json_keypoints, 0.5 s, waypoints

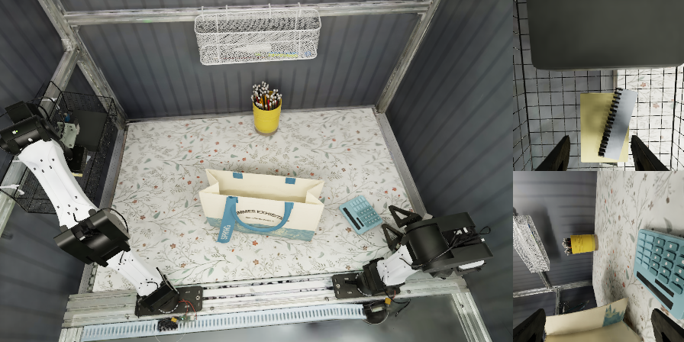R 165 -390 126, 91 33 -23, -22 -7 -97, 92. L 331 530 291, 33 26 -91, -3 -96 -28, 56. Camera -145 40 946, 53 -3 -85, -8 -100 -1
{"right": {"points": [55.1, -430.2, 153.6, 177.0, -386.0, 180.2, 152.3, -394.1, 71.3]}, "left": {"points": [290.9, 498.5, 399.7, 329.5, 493.3, 280.0, 331.8, 565.8, 301.5]}}

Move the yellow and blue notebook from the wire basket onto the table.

{"right": {"points": [54.6, -429.2, 153.2, 176.8, -385.6, 181.4, 152.6, -393.5, 71.0]}, "left": {"points": [293.8, 497.1, 387.7, 329.7, 496.2, 267.9, 330.6, 563.4, 288.3]}}
